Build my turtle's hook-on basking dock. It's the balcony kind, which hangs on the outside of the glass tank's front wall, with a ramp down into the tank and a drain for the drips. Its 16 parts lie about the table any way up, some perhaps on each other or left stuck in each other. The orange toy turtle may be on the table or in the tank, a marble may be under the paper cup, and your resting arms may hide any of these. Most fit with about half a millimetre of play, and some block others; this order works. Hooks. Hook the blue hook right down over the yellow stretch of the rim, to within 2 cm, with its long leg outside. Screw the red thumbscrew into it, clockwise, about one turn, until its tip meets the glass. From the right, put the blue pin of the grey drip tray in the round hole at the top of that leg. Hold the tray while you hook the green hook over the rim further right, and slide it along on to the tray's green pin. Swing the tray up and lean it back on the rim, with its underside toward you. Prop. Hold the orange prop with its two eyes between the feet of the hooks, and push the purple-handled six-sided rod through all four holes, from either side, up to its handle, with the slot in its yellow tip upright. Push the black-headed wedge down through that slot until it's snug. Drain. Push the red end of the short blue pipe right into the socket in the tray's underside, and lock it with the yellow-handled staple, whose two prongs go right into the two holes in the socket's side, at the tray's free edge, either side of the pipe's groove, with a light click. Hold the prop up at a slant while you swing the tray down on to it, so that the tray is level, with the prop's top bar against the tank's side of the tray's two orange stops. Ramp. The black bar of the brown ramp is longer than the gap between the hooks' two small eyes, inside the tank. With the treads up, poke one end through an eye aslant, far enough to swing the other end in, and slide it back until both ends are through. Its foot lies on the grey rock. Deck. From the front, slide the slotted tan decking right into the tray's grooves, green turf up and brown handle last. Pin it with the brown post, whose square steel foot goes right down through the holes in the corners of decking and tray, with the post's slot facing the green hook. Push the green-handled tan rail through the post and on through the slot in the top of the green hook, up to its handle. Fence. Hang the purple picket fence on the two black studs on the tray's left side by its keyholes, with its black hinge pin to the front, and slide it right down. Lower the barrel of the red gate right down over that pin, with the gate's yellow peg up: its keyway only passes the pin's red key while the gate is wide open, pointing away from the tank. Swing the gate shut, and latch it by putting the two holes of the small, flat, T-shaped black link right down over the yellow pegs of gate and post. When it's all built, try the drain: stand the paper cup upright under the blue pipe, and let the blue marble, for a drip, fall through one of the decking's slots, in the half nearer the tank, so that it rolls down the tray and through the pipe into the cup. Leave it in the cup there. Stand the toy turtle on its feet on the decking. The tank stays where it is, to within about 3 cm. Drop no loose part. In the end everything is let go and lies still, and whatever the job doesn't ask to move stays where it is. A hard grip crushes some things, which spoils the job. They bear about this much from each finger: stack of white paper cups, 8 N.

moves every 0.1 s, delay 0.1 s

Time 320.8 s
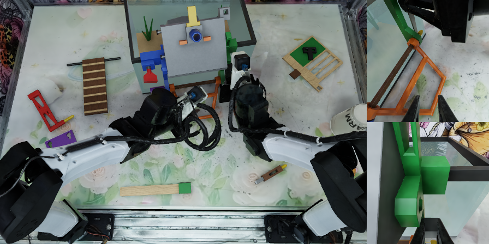C571 R528678349484523596599499516015 L503690322562559552555515418025

R500503499
R500503499
R500502500
R500502500
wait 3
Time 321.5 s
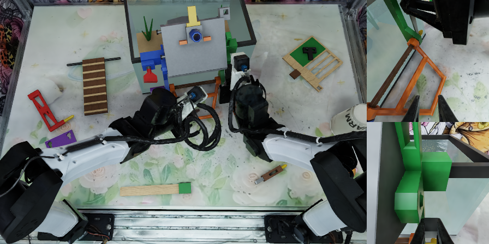C571 R528679349484524596599499517015 L503690322562559552555515418025

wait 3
R500500500
R500501500501499500490
hold
R500501500
R501501500
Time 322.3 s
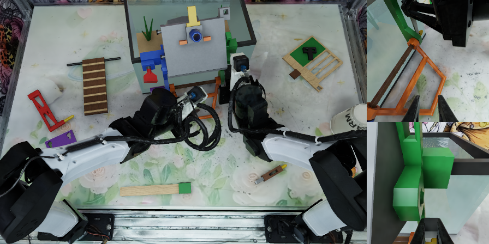C571 R527680349484525595599499517015 L503690322562559552555515418025

R501503500
R501504500
R501505501
R501502501
